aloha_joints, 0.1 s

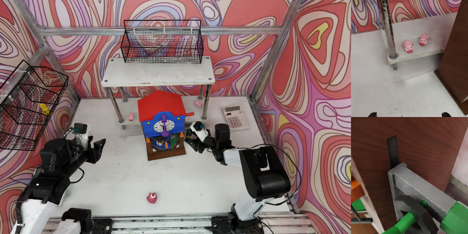R joints 10 95 35 31 -43 -21, 369 -132 110, 54 77 -35, 82 -57 0, 50. L joints -6 37 40 -27 8 4, 264 248 256, 88 -24 -42, -26 -97 0, 50. Camera -123 -58 873, 63 -1 -78, -2 -100 -1
[-0.103, 0.646, 0.693, -0.479, 0.145, 0.075, 0.58, 0.168, 1.662, 0.608, 0.537, -0.742, -0.362, 0.58]

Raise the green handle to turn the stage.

[-0.103, 0.646, 0.693, -0.479, 0.145, 0.075, 0.59, 0.138, 1.629, 0.585, 0.503, -0.770, -0.387, 0.58]
